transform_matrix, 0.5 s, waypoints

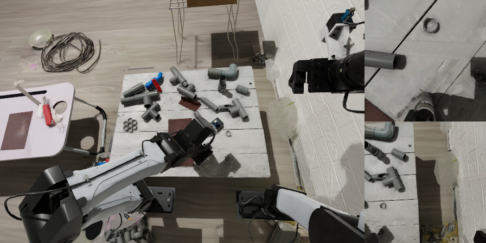R 273 -254 306, 45 1 -89, 0 -100 -1, 95. L 184 0 57, 31 -36 -88, -75 -66 0, 20. Camera 0 0 700, 39 12 -91, 5 -99 -11
right matrix: 0.891 -0.005 0.453 0.273 -0.010 -1.000 0.009 -0.254 0.453 -0.012 -0.891 0.306; gripper: 0.095
left matrix: 0.580 -0.754 0.308 0.184 -0.663 -0.657 -0.361 0.000 0.474 0.005 -0.880 0.057; gripper: 0.020

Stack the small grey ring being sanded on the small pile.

right matrix: 0.891 -0.004 0.453 0.273 -0.009 -1.000 0.009 -0.254 0.453 -0.012 -0.891 0.306
left matrix: 0.576 -0.754 0.316 0.184 -0.660 -0.657 -0.364 0.000 0.482 0.001 -0.876 0.059; gripper: 0.035
